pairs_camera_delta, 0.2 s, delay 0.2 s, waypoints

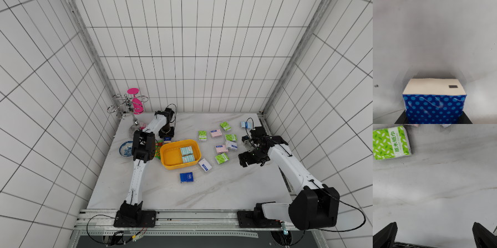R 338 201 807, 1 52 86, 97 -21 12, 93. L -133 97 1066, 0 59 81, 100 -7 5, 45. Camera 890, -1 -65 -76

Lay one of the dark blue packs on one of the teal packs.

R: position x=+1 y=+0 z=+0 rotation rx=-0.1 ry=+0.3 rz=+0.0 | L: position x=+0 y=-19 z=-23 rotation rx=-0.1 ry=+0.4 rz=+0.5 grip=-4
